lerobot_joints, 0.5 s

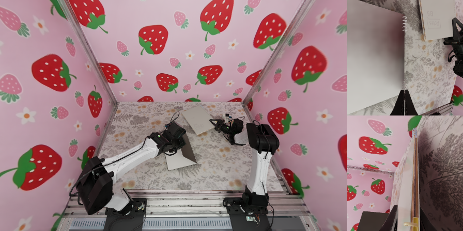R joints -6 135 61 61 -54 65, 510 -222 45, 66 74 -13, 9 -25 -96, 25. L joints -44 89 65 -31 3 -64, 282 19 142, 38 -44 -81, 21 -82 54, 2. Camera -51 64 799, 64 0 -77, -1 -100 0
{"right_j1.pos": -5.6, "right_j2.pos": 134.5, "right_j3.pos": 60.6, "right_j4.pos": 61.2, "right_j5.pos": -53.9, "right_j6.pos": 65.4, "right_grip.pos": 26, "left_j1.pos": -44.2, "left_j2.pos": 88.8, "left_j3.pos": 65.5, "left_j4.pos": -31.1, "left_j5.pos": 2.6, "left_j6.pos": -64.2, "left_grip.pos": 2}

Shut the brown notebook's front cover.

{"right_j1.pos": -5.6, "right_j2.pos": 134.5, "right_j3.pos": 60.6, "right_j4.pos": 61.2, "right_j5.pos": -53.9, "right_j6.pos": 65.4, "right_grip.pos": 0, "left_j1.pos": -43.9, "left_j2.pos": 92.9, "left_j3.pos": 68.8, "left_j4.pos": -28.4, "left_j5.pos": -5.0, "left_j6.pos": -72.0, "left_grip.pos": 0}
